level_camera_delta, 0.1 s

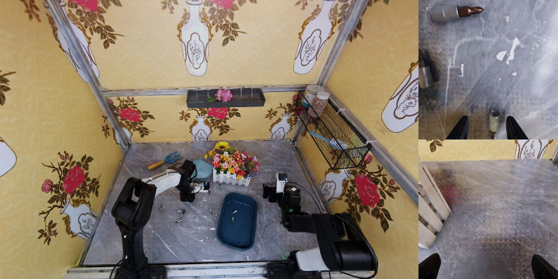R 310 808 461, -3 43 90, 100 3 2, 93. L -116 870 436, 17 98 6, 15 3 -99, 38. Camera 892, -2 71 70, 100 2 0

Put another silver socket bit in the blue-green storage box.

R500500500 L496506490496500500501
